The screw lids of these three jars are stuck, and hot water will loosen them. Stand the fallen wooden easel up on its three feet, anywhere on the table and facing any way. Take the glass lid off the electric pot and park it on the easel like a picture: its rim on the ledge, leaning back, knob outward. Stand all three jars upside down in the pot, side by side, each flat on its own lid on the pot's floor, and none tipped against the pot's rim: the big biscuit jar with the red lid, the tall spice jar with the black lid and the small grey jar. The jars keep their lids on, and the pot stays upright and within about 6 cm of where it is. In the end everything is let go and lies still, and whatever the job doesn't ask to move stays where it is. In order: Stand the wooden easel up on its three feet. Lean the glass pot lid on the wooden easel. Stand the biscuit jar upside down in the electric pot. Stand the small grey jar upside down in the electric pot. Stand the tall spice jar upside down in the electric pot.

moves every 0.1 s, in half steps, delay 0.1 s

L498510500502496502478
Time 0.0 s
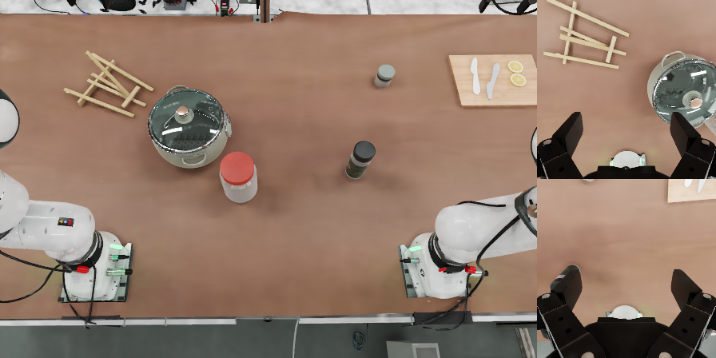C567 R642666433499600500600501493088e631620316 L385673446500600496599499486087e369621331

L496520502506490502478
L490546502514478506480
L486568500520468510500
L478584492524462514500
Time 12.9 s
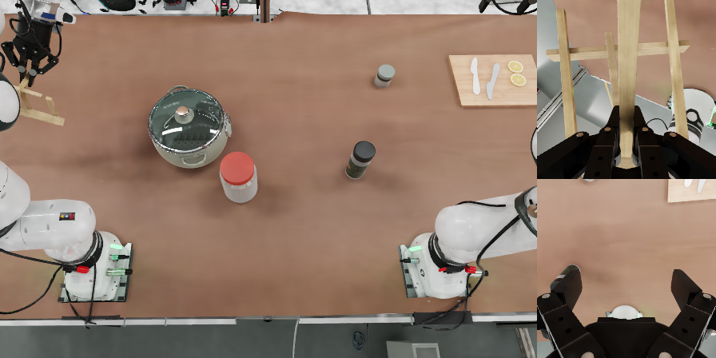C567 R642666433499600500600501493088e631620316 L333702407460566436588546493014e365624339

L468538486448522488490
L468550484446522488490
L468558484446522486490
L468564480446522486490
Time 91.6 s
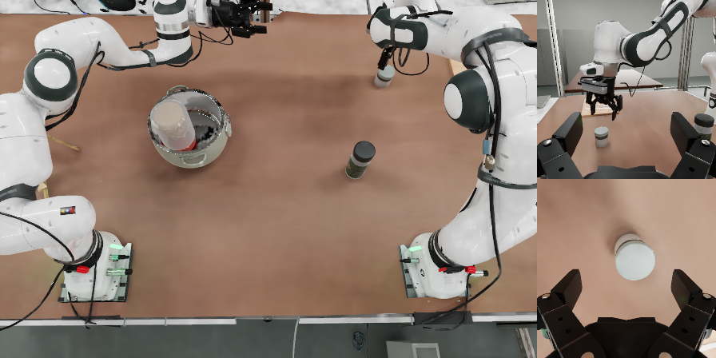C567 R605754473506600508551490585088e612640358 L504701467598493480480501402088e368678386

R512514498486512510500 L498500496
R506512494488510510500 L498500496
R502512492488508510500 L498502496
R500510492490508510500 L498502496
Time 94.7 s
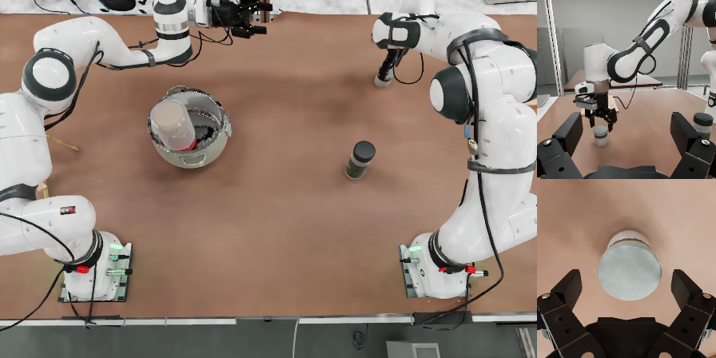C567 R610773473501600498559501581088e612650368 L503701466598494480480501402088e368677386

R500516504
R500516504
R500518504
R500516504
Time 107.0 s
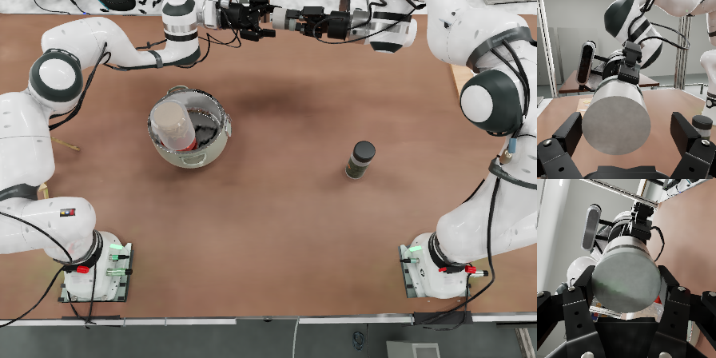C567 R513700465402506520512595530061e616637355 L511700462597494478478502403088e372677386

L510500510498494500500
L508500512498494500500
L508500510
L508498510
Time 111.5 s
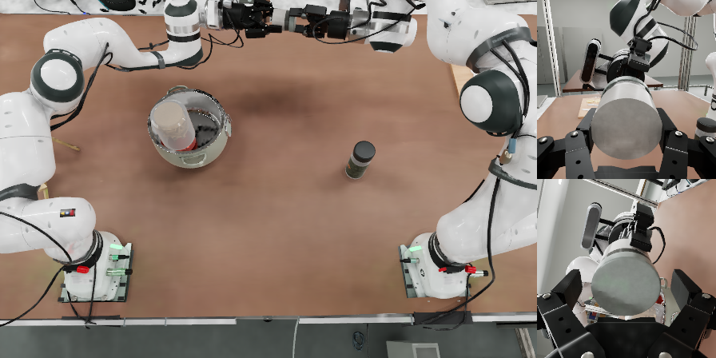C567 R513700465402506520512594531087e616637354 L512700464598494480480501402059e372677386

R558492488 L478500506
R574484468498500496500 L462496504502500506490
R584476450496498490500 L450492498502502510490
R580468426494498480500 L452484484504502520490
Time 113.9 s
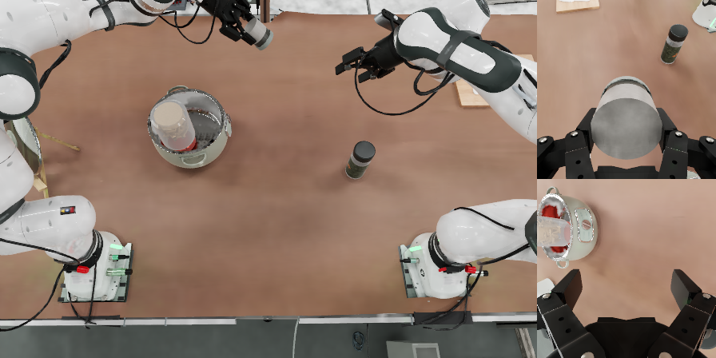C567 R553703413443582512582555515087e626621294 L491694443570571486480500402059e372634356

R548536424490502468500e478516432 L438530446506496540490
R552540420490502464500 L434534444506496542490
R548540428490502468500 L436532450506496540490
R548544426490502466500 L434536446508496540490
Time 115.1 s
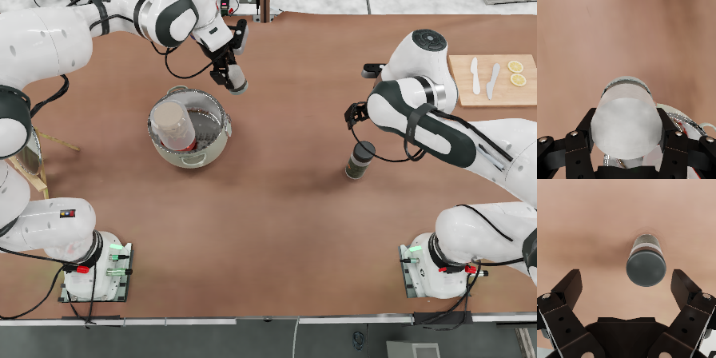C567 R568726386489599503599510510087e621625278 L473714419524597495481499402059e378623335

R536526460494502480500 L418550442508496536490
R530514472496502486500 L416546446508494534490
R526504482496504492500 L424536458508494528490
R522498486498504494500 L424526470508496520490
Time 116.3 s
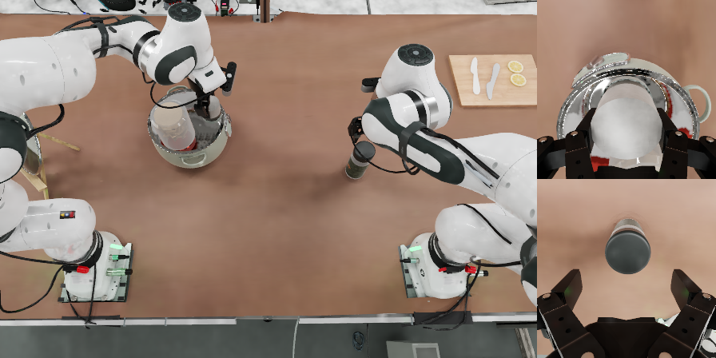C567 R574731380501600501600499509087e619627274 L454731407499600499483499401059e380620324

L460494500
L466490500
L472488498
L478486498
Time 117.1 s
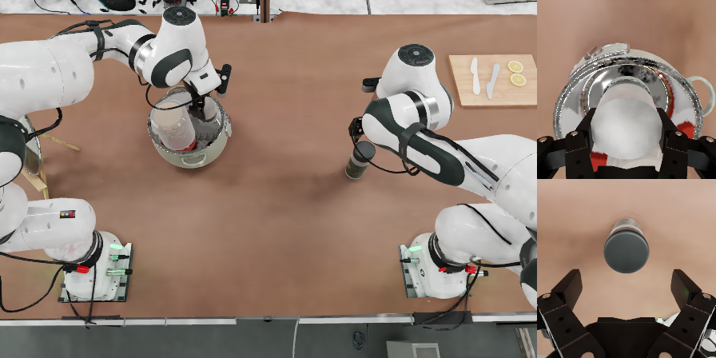C567 R574730380501600501600499509087e618628273 L450732407499600499483499401059e380620321

L490488496
L496494494
L502500494
L504502498
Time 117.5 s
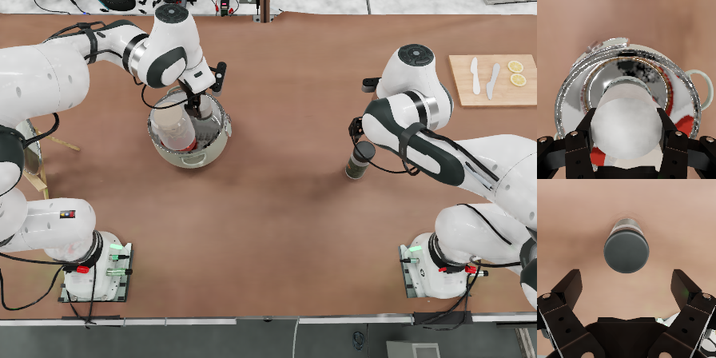C567 R574730380501600501600499509087e618628273 L448730407499600501483501401059e380619318

L506504500
L506504500
L506504500
L506504500
L506504502
L506504502
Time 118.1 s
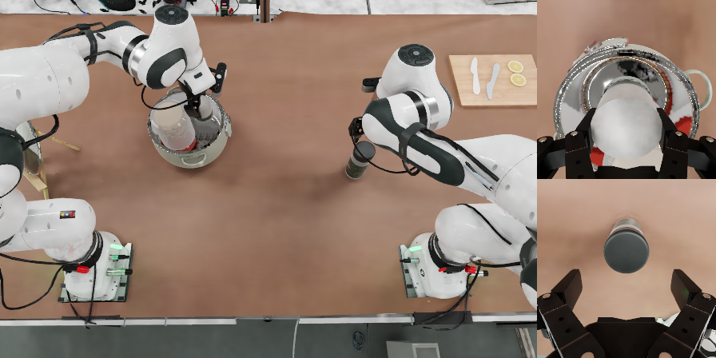C567 R574731380501600501600499509087e618628273 L448730407499600501483501401059e380619317

L506504502
L506504502
L506504502
L504502502
L504500502
L502498504
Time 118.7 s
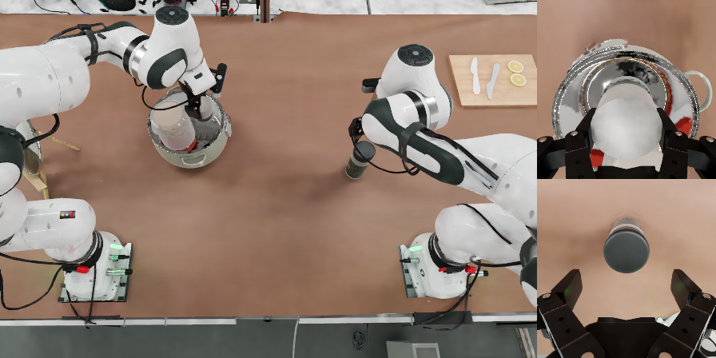C567 R574731379501600500600499509087e618628274 L448731406500600500483500401059e380619318

L502496504
L502496504
L502496502
hold
hold
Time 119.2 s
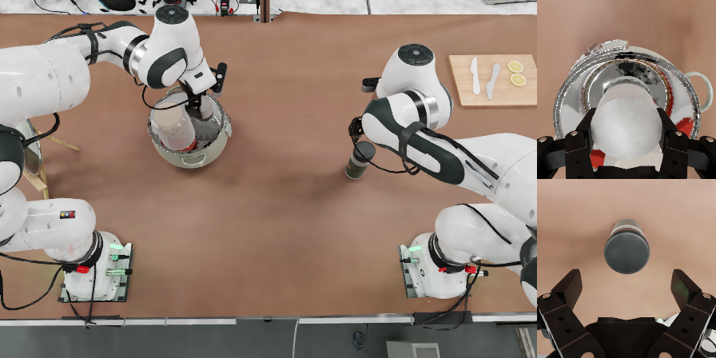C567 R574731380501600500600499509087e618627274 L449731407500600500483500401059e380619318

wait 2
R500510498 L498510498
R500520498 L498518498
R500540498 L498538498
R502558496 L498554500
R502572494 L496568502
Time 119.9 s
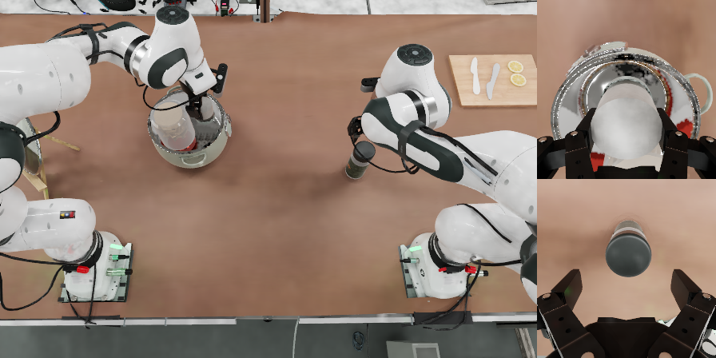C567 R573732381500600500600500509087e618627276 L449733407501600499483499401059e380619320

R504580490 L494574500
R504576490 L494572500
R504572490 L494568498
R506564492 L494562498506500504490
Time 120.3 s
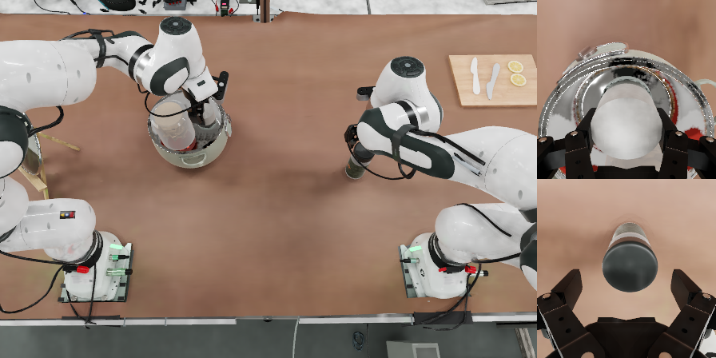C567 R573744381500600500599500510087e617624282 L449743407501600498482498402059e379621328

R506560494 L494560498506500504490
R508554494 L494558498506498504490
R508550494 L492558498506498502490
R508536494 L492558500
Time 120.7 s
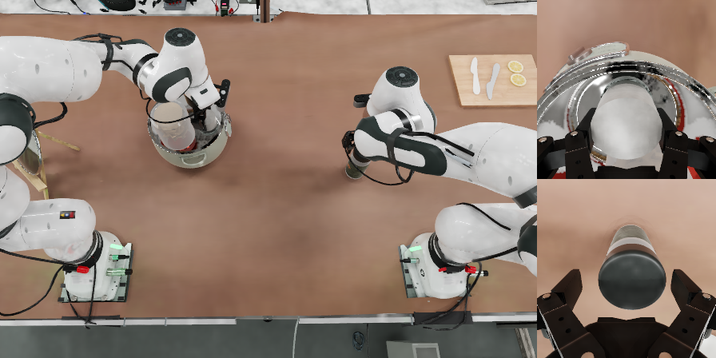C567 R572750381500600500599500511087e617623287 L449750407501600498482498402059e378622333

R508524492 L490558500
R508514494 L492558500506500504490
R508510494 L494556498
R510508494502506498500 L496552498
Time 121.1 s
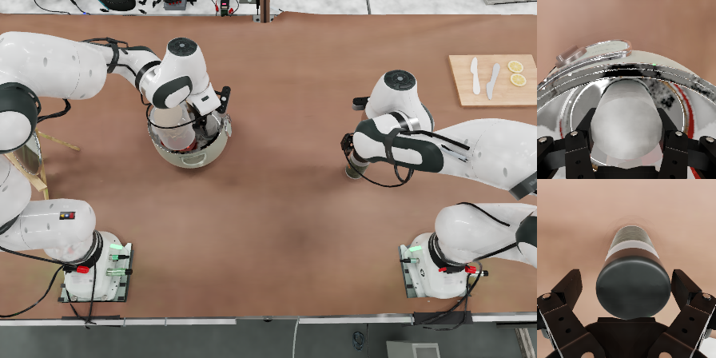C567 R572753380499600499599501511087e616623290 L449758407501600498482498402059e378625339

R510508494502506498500 L496546498
R510506494 L496530498
R508504496 L496524498
R506500498 L496520500506498500490
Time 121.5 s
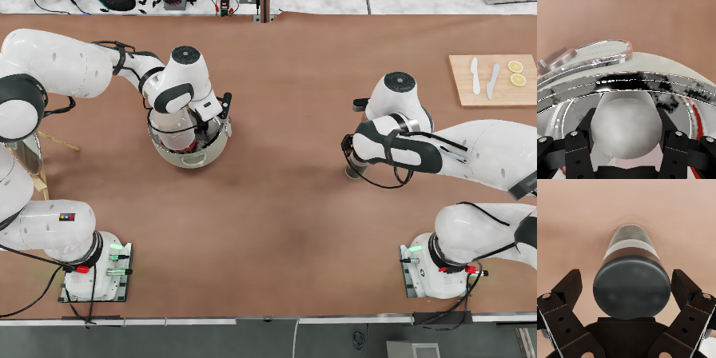C567 R573754380500600499600500509087e616623290 L449765407500600497482497402059e378627345

R504496498 L496516500506498500490
R504494500 L494516500506500502490
R502494500 L494518498506500502490
R504494500 L496518498506500502490
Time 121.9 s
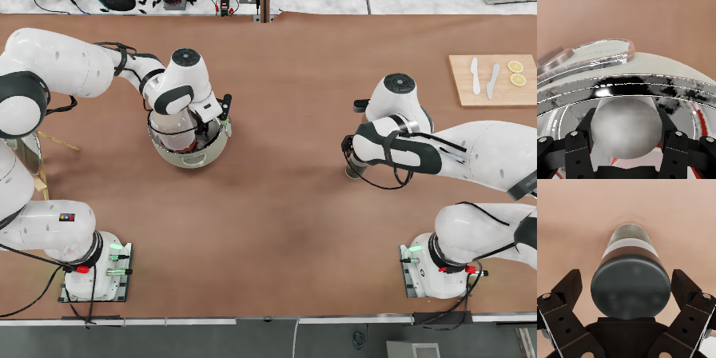C567 R573755380500600499600500508087e615623290 L448768407500600497483497402059e378628346

R504494500 L498518498506500500490
R504494500 L498520498
R504496500 L496520496
R502498498 L496520494
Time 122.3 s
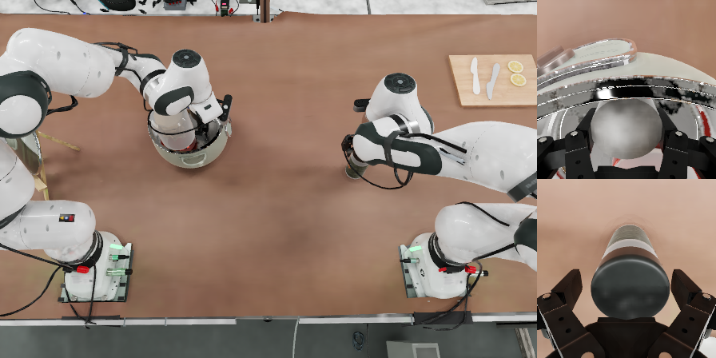C567 R573754380500600500600500508087e615623289 L449768408500600498482498402059e378628347

L496520494
L496520494
L496520494
L496520494
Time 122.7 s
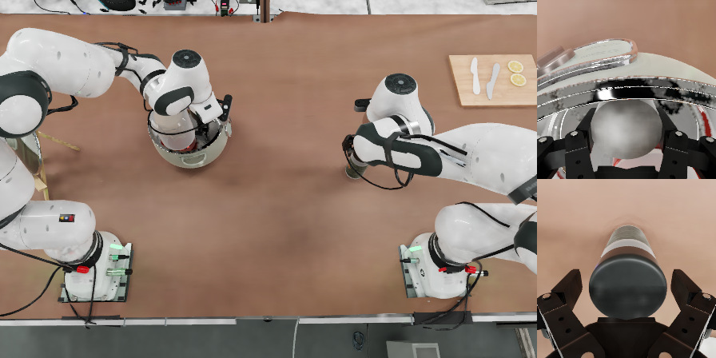C567 R574754380500600500600500508087e615623288 L449768408500600498482499402059e378628347

L496520494
L496520494
L496514494
L496510494
L496502494
L496494496
L494492492
L492492490
L488492486
L486494484
L486494484
L486494484
L486494484
L486494484
L486494484
L486494486
L488494488
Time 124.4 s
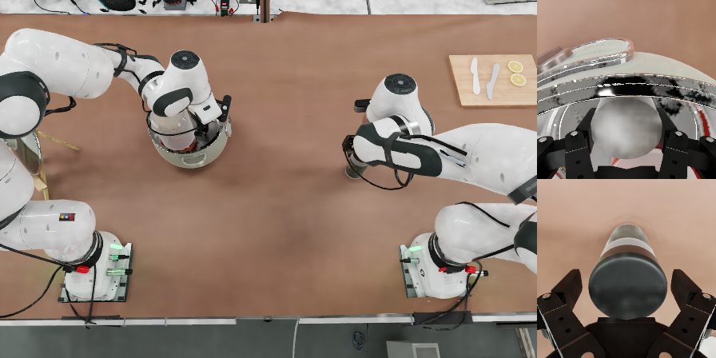C567 R574754380500600500600500508087e615623288 L448768407501600499482499402059e378628346

L492494494
L500494500
L506494506
L508494510
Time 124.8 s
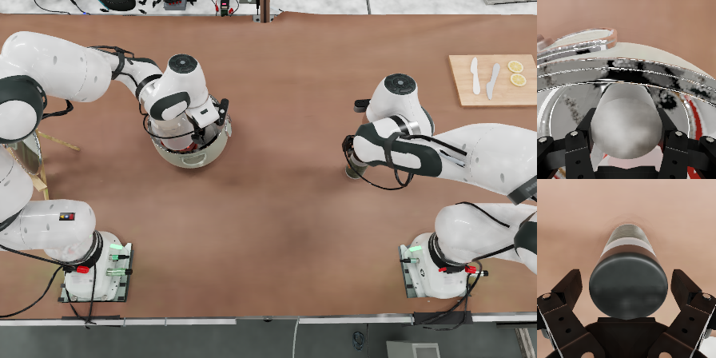C567 R574754380500600500600500508087e615623288 L446768405500600500482499402059e378627344

L508496508
L506498506
L506498506
L506498506
L506498506
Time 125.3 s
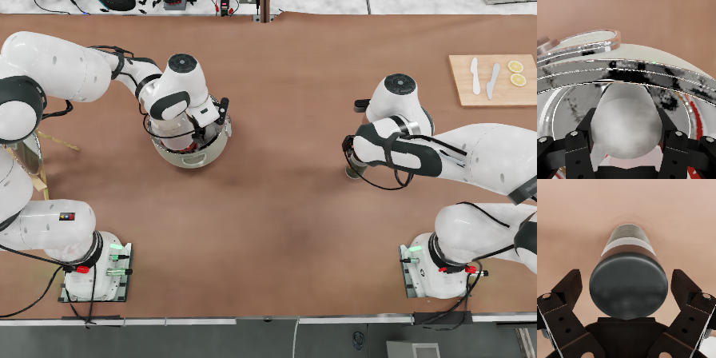C567 R573754380500600500600500508087e615623288 L447767405500600500483500402059e378626343

L504500504
hold
hold
L500504498
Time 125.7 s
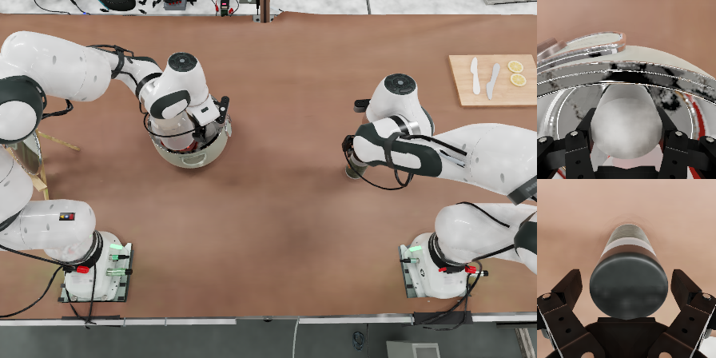C567 R573754380500600500600500508087e615623288 L447766406500600500483501402059e378626343

L500504498
L500504498
L500504498
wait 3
L504502500
L504502500
L504506500
L502510500
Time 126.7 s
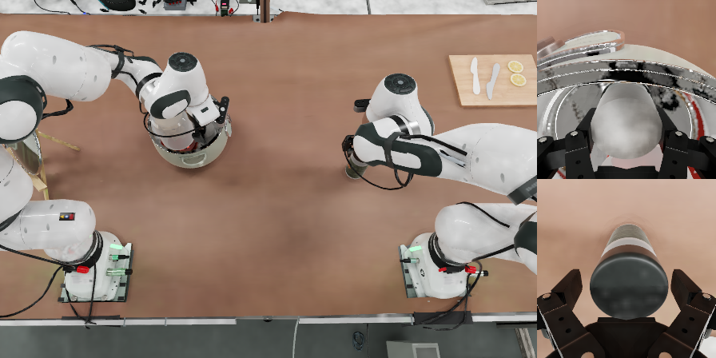C567 R573754380500600500600500508087e615623288 L447767406500600500483500402059e378627344

L502514500
L500516500
L500512502
L500510504
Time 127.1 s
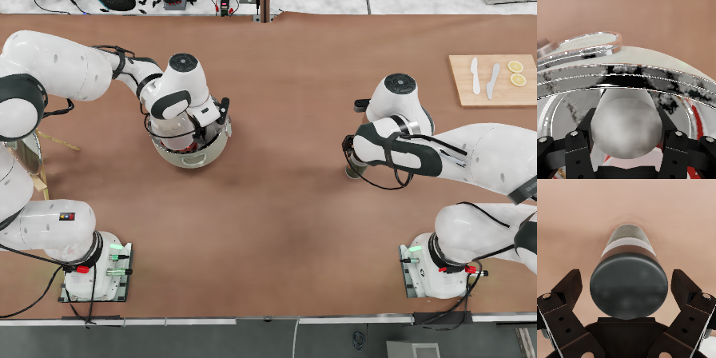C567 R573754380500600500600500508087e615623288 L447768405500600499483499401059e378627345

L500508504
L500508504
L500508504
L500508504
L500508504
L500508504
L500508504
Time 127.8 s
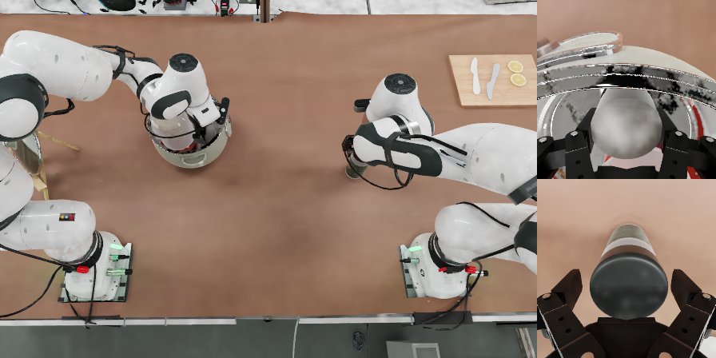C567 R573754380500600500600500508087e615623288 L447768405500600499483499401059e378627345

L500508504
R500500500500500500460 L500508504502500500515
R500500500500500500460 L502508502502500500515
R500500500500500500460 L502508502502502500515
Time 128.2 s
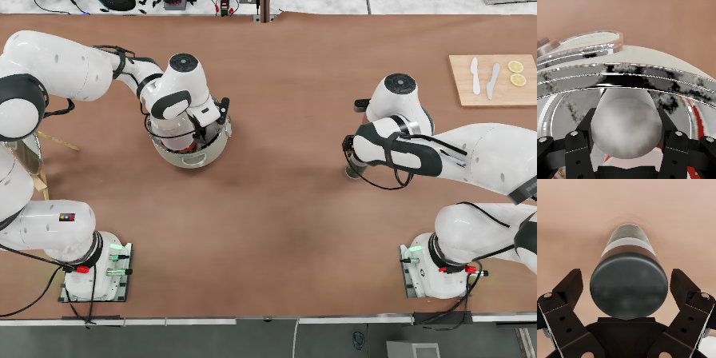C567 R573754380500600500600500508069e615623288 L447768405500600499484499401065e378627345

R500500500500500500460 L502506504502502500509
R500500500500500500460 L500502504
R500500500500500500460 L498498504
R500500500500500500460 L498496504
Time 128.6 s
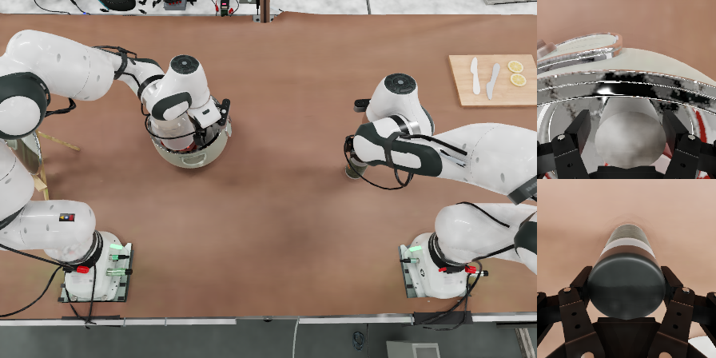C567 R573754380500600500600500508066e615623288 L447770405500600499483499401074e378628346

L498496502
L498496502
L496496500
L496496500
R500492500 L498490500
R500484500 L498484500
R498460504500500504490 L498470498
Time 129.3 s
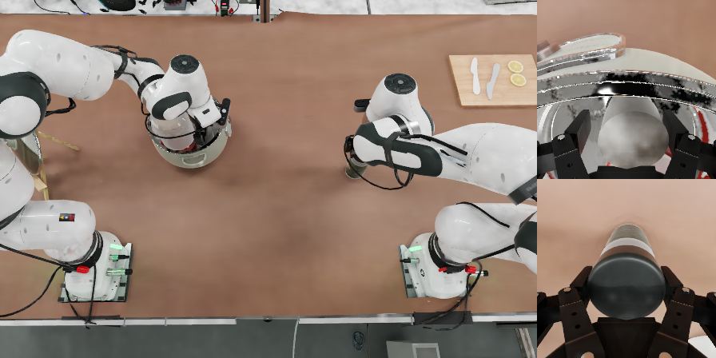C567 R573754379500600500600500508066e616623288 L448769406500600500483500401074e378628346

R498436508 L498456496
R494412518500500516490 L498434494
R492392528502498526490 L496418492
R490380538502500538490 L496398490
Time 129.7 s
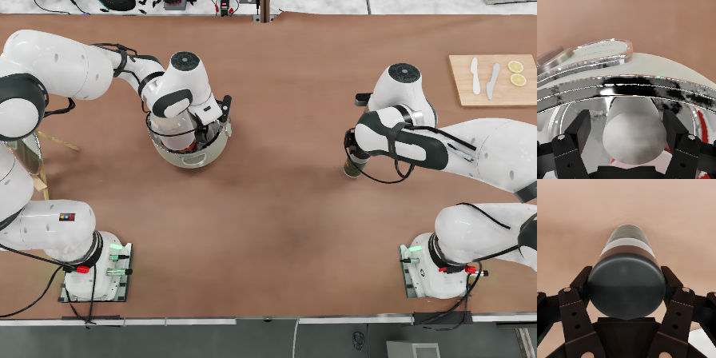C567 R571746381493600496600507507066e618623287 L449764407501600501484501401074e378626343

R488376544502500544490 L494386488
R484380546500500548490 L492378486
R480388548500500550490 L492376484
R476396548498500550490 L496376484498500498514
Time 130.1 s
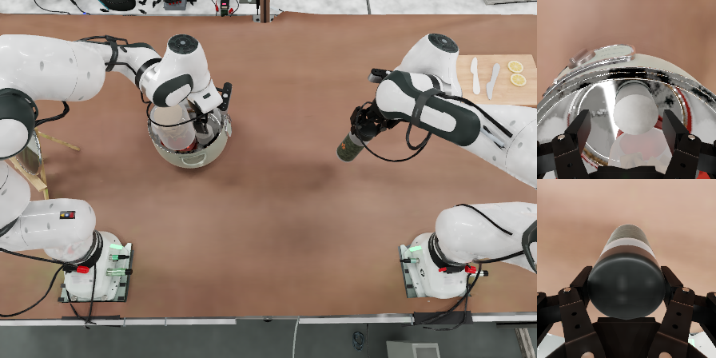C567 R568729389469595494595532505066e623623285 L450749408501600501484501401074e379622332

R474402548498500552490 L500378486498498496514
R470410550496500552490 L510380490498492484513
R468420554496500552490 L518382494496486476500
R466430560494500552490 L526386498496480466500
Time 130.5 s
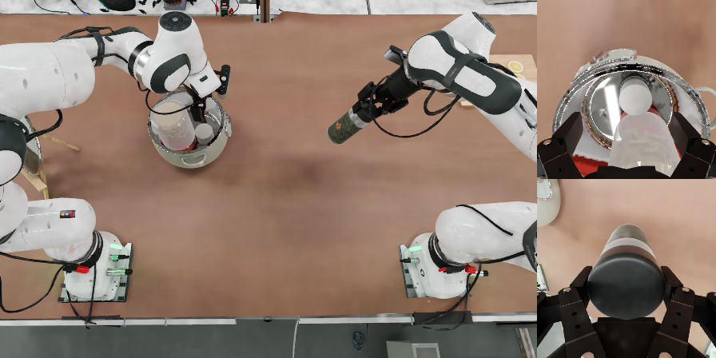C567 R565714395444582493582557502066e626622288 L453731409507600502490503401088e380620320

R466438562494500552490 L528390502496476462500
R466446566492500552490 L530396504494474458500
R466450566494500552490 L534402504494474456500
R466456568494500552490 L538408506492476456500
